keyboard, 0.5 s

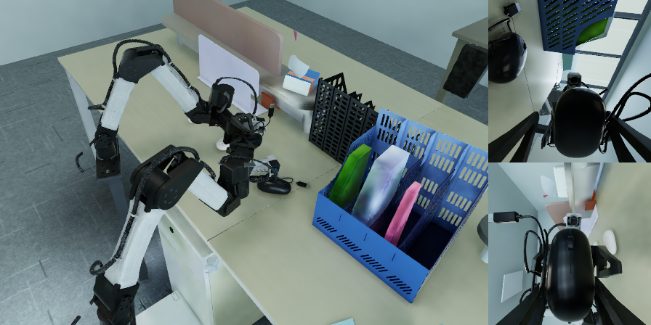R -7 747 913, 4 -1 100, -13 99 2, 59. L 14 756 930, 55 10 -83, 16 -99 -1, 94. Camera 911, 0 67 75, 100 0 0

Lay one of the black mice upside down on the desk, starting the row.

R> x40
